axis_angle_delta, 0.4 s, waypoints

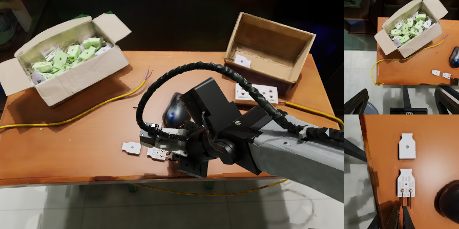R 216 -12 34, 10 49 -87, 98 -21 0, 8. L 274 277 303, 45 0 -89, 2 -100 1, 93. Camera 54 5 553, 45 -3 -89, -3 -100 2

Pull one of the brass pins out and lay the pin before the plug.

right position: 0.2 0.1 -1.5; rotation: -0.76 0.21 -0.61 0.7; gripper: 0.7
left position: 0.0 0.0 0.0
